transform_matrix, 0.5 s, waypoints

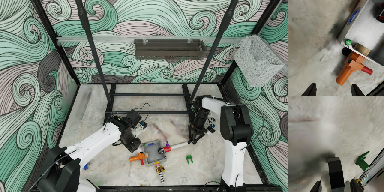R 277 -223 38, -56 25 -79, -83 -18 53, 36. L 220 122 101, 3 -20 -98, -69 -72 13, 46. Camera -52 74 844, 63 -1 -78, -1 -100 1
right matrix: 0.010 -0.826 -0.563 0.277 -0.952 -0.180 0.248 -0.223 -0.306 0.534 -0.788 0.038; gripper: 0.036
left matrix: 0.727 -0.686 0.026 0.220 -0.669 -0.716 -0.197 0.122 0.153 0.126 -0.980 0.101; gripper: 0.046

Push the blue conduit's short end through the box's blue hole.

right matrix: 0.023 -0.817 -0.576 0.291 -0.950 -0.197 0.242 -0.230 -0.311 0.542 -0.781 0.064
left matrix: 0.957 -0.286 -0.047 0.208 -0.289 -0.951 -0.107 0.241 -0.014 0.116 -0.993 0.099; gripper: 0.049
